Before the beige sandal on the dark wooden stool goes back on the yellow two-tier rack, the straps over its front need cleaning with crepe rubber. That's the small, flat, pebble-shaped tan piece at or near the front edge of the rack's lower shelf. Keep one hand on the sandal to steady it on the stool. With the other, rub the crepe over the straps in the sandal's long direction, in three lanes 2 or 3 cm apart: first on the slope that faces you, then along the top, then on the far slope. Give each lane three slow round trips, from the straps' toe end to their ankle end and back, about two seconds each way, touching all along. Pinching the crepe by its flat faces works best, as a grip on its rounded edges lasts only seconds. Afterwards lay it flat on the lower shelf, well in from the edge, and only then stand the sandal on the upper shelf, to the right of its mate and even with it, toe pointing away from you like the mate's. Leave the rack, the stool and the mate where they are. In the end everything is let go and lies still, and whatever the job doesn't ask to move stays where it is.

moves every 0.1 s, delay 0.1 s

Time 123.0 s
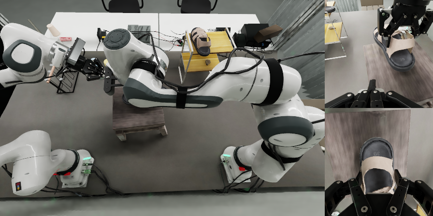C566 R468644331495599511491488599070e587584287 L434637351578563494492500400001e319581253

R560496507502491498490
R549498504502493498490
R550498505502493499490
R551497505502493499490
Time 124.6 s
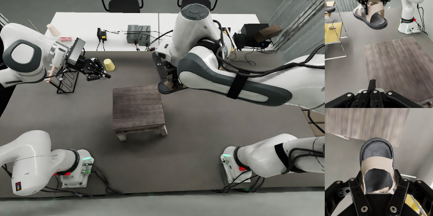C566 R514637347493599510464488593070e616568268 L434637351578563494492500400001e319581253

R552495508502492500490
R544496505502494500490
R545495505501494500490
R546495505501493500490
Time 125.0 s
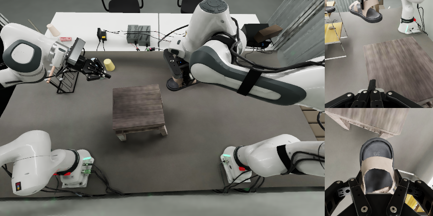C566 R525636351492599510458488590070e620568263 L434637351578563494492500400001e319581253

R551494507501492500490
R544496503501494500490
R545495502500494500490
R547495501500493500490
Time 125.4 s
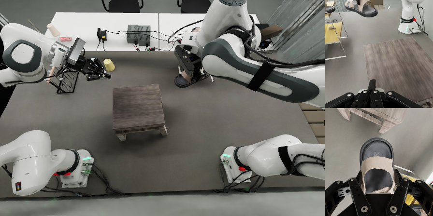C566 R536634356491599511452487587070e623567260 L434637351578563494492500400001e319581253

R552494503500492500490
R543495501500494500490
R544495501500494500490
R544495502500492500490
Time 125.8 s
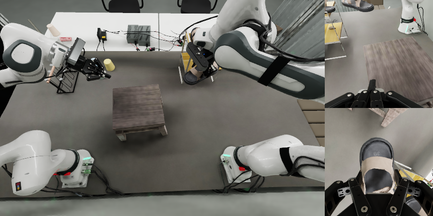C566 R548633360491599510447486584070e626567257 L434637351578563494492500400001e319581253

R549495504500491500490
R540496501499493500490
R540497503499492500490
R540497505499490500490
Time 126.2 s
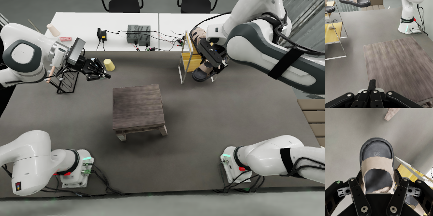C566 R559631365490599510441487580070e629567256 L434637351578563494492500400001e319581253

R542497507500489500490
R544496513500487500490
R544495516500485500490
R539495515499485500490
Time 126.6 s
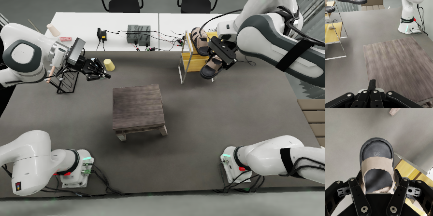C566 R570631370489599509432486572070e630567256 L434637351578563494492500400001e319581253

R536495520499484500490
R533496526499482500490
R527497527499483500490
R526499532498482500490
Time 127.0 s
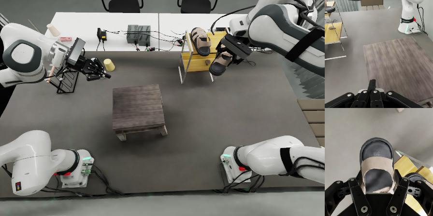C566 R581630377488599508422485560070e631567258 L434637351578563494492500400001e319581253

R526500535498481500490
R523500533498483500490
R521500537498483500490
R519500539498483500490
